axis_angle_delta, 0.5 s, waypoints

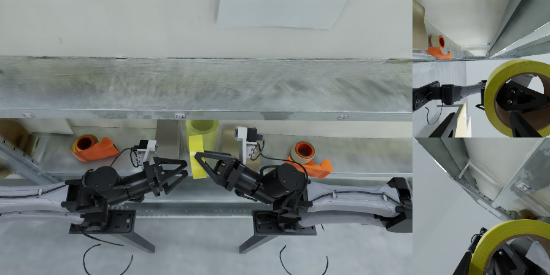R 76 -20 378, 37 88 31, 58 5 -81, 24. L 81 28 286, 37 -93 0, -3 -1 100, 60. Camera -165 -22 869, 51 -2 -86, 0 -100 2

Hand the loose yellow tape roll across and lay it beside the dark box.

right gripper: 0.0
left position: 1.3 -2.8 1.4; rotation: -0.96 0.20 0.18 3.9; gripper: 6.0
